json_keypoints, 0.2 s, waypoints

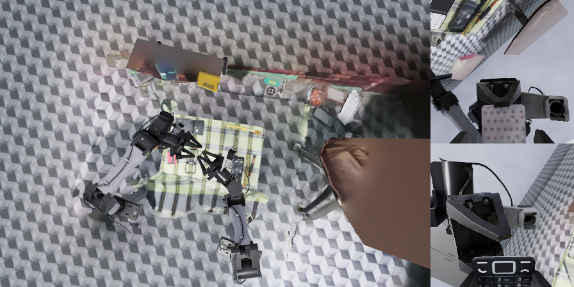R 372 6 238, 40 92 4, 52 -19 -83, 44. L 381 42 241, -1 -91 -41, 76 -27 59, 56. Camera 380 -46 1331, 5 2 -100, 35 -94 0
{"right": {"points": [323.9, -104.4, 233.0, 355.1, 11.7, 264.2, 388.6, -0.6, 211.4]}, "left": {"points": [382.6, 151.0, 290.4, 410.4, 31.2, 263.4, 352.2, 52.0, 218.8]}}

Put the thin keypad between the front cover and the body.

{"right": {"points": [311.3, -122.7, 232.7, 343.0, -5.2, 255.9, 374.3, -19.7, 205.4]}, "left": {"points": [380.8, 180.0, 304.3, 407.0, 59.7, 277.8, 348.4, 81.3, 233.0]}}
